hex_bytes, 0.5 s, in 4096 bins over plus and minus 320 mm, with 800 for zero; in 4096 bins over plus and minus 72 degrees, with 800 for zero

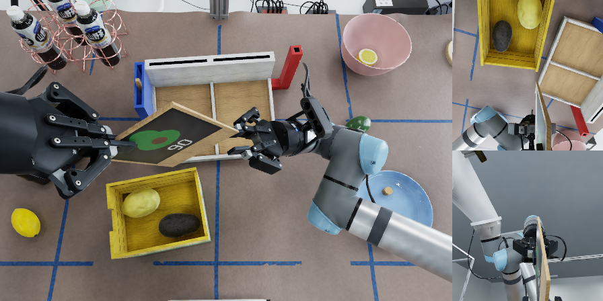R 19 472 179, -74 -60 -29, -35 -2 94, 30. L -127 346 128, 54 81 23, -35 -3 94, 5. Camera 786, 2 95 33, 100 -2 0

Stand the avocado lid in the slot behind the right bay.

65E6AE69A82A62348BA8264FA2F9A981F9598BFFFB
